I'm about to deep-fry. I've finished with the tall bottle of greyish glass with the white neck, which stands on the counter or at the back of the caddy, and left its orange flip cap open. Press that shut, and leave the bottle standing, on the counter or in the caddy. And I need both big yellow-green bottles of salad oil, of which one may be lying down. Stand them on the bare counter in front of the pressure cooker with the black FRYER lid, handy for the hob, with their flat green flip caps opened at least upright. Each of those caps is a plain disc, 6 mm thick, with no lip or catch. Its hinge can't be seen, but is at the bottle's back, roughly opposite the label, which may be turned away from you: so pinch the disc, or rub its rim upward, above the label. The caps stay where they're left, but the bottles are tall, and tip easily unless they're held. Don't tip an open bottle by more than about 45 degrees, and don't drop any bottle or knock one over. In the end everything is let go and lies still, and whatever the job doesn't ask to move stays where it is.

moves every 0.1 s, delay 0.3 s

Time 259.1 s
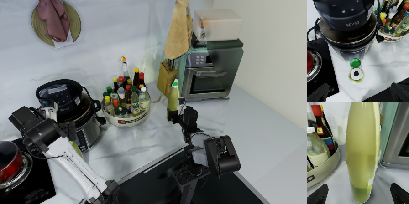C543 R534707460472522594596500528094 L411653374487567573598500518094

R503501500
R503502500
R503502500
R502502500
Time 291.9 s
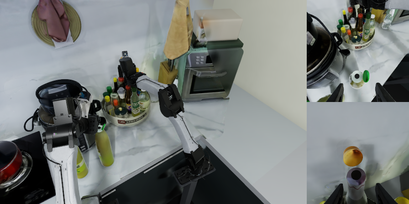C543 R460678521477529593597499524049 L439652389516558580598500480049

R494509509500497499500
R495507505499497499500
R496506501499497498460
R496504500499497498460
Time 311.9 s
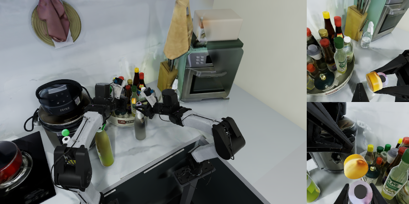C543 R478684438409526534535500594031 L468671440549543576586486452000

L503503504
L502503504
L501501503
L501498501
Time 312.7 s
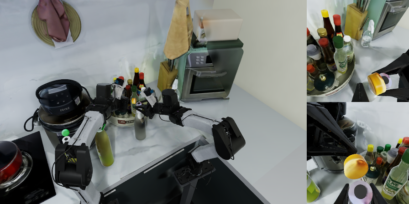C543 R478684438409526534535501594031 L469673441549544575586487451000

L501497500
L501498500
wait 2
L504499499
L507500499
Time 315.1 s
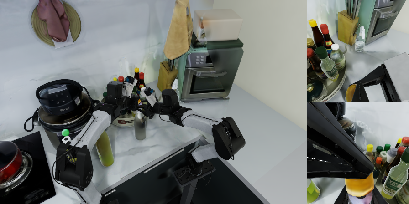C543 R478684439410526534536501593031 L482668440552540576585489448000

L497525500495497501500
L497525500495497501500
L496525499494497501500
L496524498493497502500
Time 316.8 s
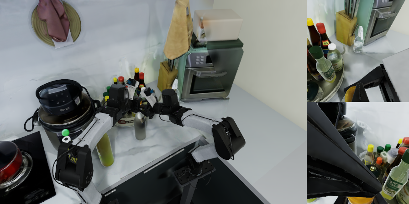C543 R478684438409526534535500594031 L484671440552538576585488448000

L498510498497500502500
L498510499497500502500
L498509499497500501500
L498509498496499501500
L498510498496499501500
L498510498497500502500
L498509499497500502500
L498512499497500502500
L498515498496500501500
L498514498496500501500
L498514498496500502500
L495500495496500502514
L491486492496500502505
L490484492496499502500
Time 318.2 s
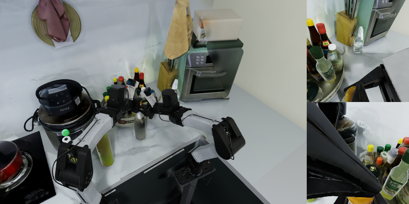C543 R478684438409526534535500594031 L484671440552538576585488448000

L484475485498499501510
L483465478501501500516
L482461477503501500509
R501499501500500500530 L481456474507502500534
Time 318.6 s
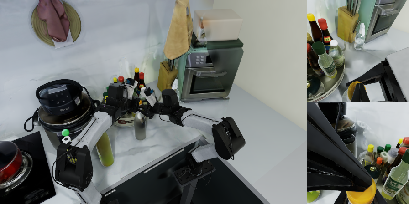C543 R478684438409526533535500594031 L482671439551543575586486450005

R501498501500500500530 L484439474516505500534
R500497500500500500526 L492431483521506498518
R497475501507499505500 L494429484523507497500
R495460503513499509516 L494433482524508499540
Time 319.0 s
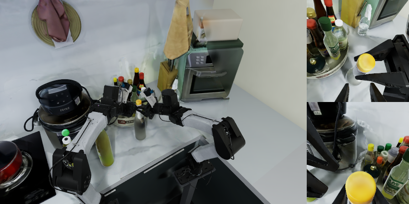C543 R479688438410530533535503594047 L474676430545557569588483456041

R495456504514498510515 L487433477526509502540
R494454504515498511508 L486432475527509503526
R496453503515498511511 L495438483526510501506
R497452502516497511511 L504446493523509500500
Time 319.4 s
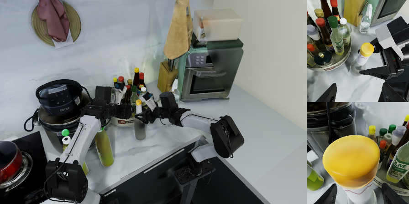C543 R480696437413540531537510592071 L467671423543557570589487456079

R510449497516497511512 L509454501520509498500
R522446492516497511507 L510455504519507498500
R531444487516497511507 L509453505520507497500
R528447483516495510500 L509452506520506497500
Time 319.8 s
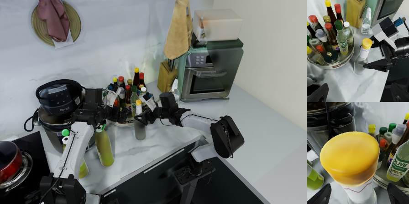C543 R480697437414540531538511592085 L463665417542554572588493453094

R521454483515493508500 L508453507520506497500
R515459484514492507500 L506455507519504497500
R511461486514492506500 L504460508517502498500
R508458488515492506500 L502471508513501499500
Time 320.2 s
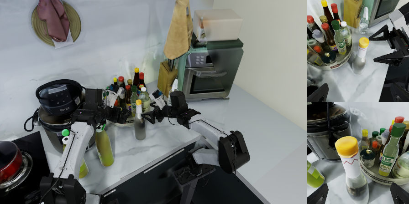C543 R492689435414536536542510590094 L464665416545554571586493450094

R506455489517492507500 L500483508509500499500
R504452491518492507500 L500493506505499500500
R503449492519493508500 L499498504
R502447493520493508500 L499502502
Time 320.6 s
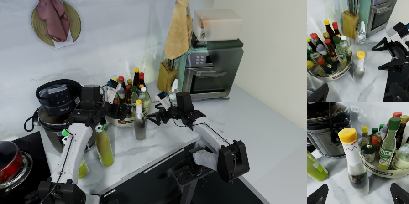C543 R498690432414538534542514590094 L465655417549543576585498447094

R502448493521493508500 L499504501
R502448494521493507500 L499505501
R499450495521493507500 L499506500
R497451496521493507500 L499506500
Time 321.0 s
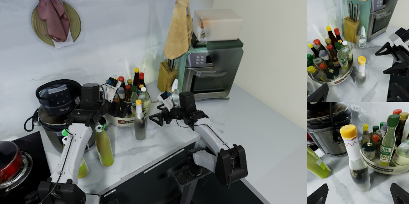C543 R500689431414538533541516590094 L465652418549539578584500446094

R496453496521494507500 L499505500
R496453497522494507500 L499503500
R496452498522495507500
R496453499522495506500
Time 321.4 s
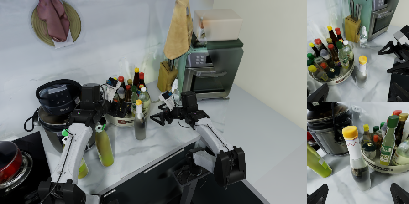C543 R502688430413538532540517590094 L465653418548540578585501448094

R496457500520495506500 L501502499
R497468501516497505500
R498481502511498503500
R498489503507500502500
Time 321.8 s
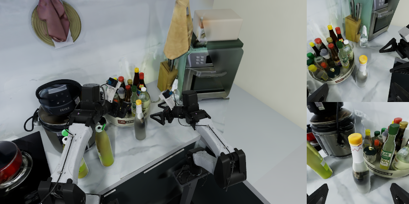C543 R501683429412534532538511592094 L465653418548540578585501448094

R499494503504500501500
R500496503
R500499502
hold
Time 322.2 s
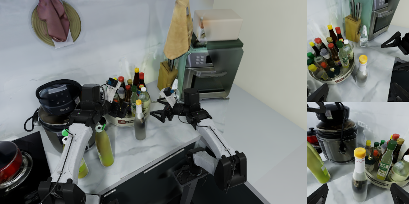C543 R501676429410527533535501594094 L465653418548540578585500448094

hold
hold
hold
hold
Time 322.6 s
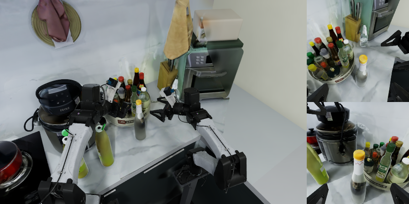C543 R500675429409526534535500594094 L465653418548541578585500448094

hold
hold
hold
hold
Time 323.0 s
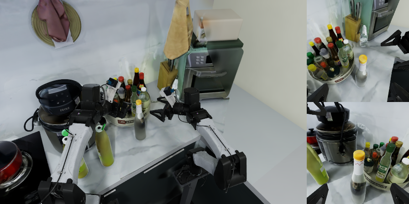C543 R500675429409526534535500594094 L465653418548541578585500448094

hold
hold
hold
hold
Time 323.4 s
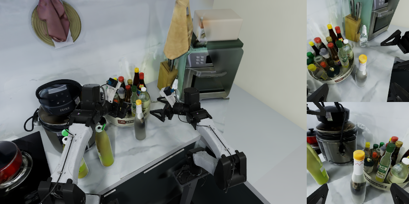C543 R500675429409526534535500594094 L465654418548541578585500448094

hold
hold
hold
hold
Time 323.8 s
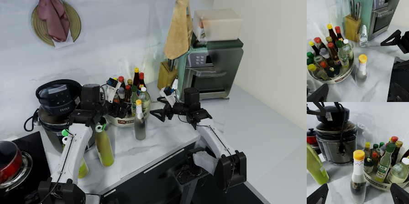C543 R500675429409526534535500594094 L465654418548541578585500448094

done
